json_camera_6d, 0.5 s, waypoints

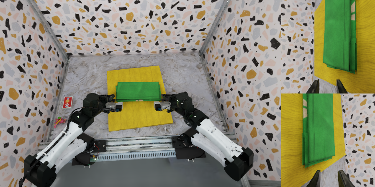R 134 24 885, -53 -38 76, 2 -90 -44, 27. L -164 25 879, 49 -41 77, 5 90 44, 26. Camera 960, 1 -49 -87
{"right": {"position": [0.134, 0.024, 0.885], "rotation": [-0.849, 0.214, -0.484, 0.024, -0.898, -0.439], "gripper": 0.027}, "left": {"position": [-0.164, 0.025, 0.879], "rotation": [0.870, 0.177, -0.460, 0.051, 0.896, 0.441], "gripper": 0.026}}

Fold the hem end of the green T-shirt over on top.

{"right": {"position": [0.203, -0.010, 0.838], "rotation": [-0.930, -0.005, -0.367, 0.166, -0.897, -0.409], "gripper": 0.028}, "left": {"position": [-0.234, 0.010, 0.826], "rotation": [0.939, -0.030, -0.342, 0.178, 0.894, 0.411], "gripper": 0.027}}
